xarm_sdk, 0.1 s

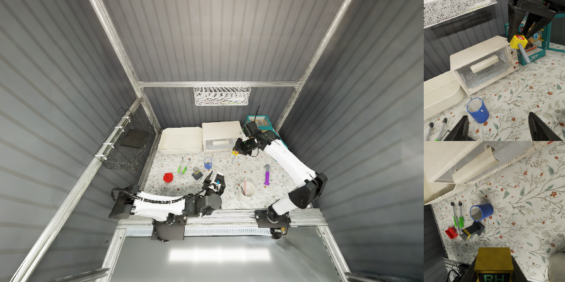R 319 -99 260, 33 40 -86, -22 -85 -48, 30. L 165 23 244, 94 -31 -15, -34 -91 -23, 60. Camera -115 49 882, 63 0 -77, -1 -100 -1
right.set_servo_cartesian([319.5, -98.7, 260.2, -150.6, -11.0, -20.9])
right.set_gripper_position(272)
left.set_servo_cartesian([164.9, 22.7, 244.3, -123.0, -74.1, -76.5])
left.set_gripper_position(553)

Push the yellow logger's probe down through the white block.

right.set_servo_cartesian([351.2, -120.7, 280.5, -151.6, -22.5, -22.2])
right.set_gripper_position(0)
left.set_servo_cartesian([174.7, 72.7, 237.8, -133.3, -70.6, -59.5])
